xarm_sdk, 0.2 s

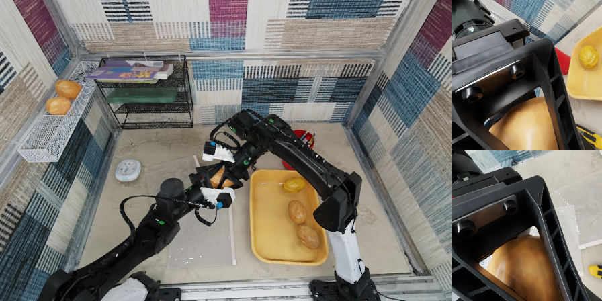R 267 74 247, -31 66 -69, 92 3 -39, 68. L 285 66 256, 64 -76 -8, -42 -27 -87, 70. Camera -133 73 885, 64 -3 -77, -4 -100 0
right.set_servo_cartesian([267.1, 73.8, 247.1, -150.1, -37.7, 72.2])
right.set_gripper_position(610)
left.set_servo_cartesian([285.2, 65.8, 256.5, -95.0, -29.2, -137.3])
left.set_gripper_position(633)

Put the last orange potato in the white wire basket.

right.set_servo_cartesian([269.2, 74.8, 246.5, -150.8, -37.9, 72.6])
right.set_gripper_position(850)
left.set_servo_cartesian([284.2, 66.0, 254.7, -95.3, -29.1, -137.7])
left.set_gripper_position(269)
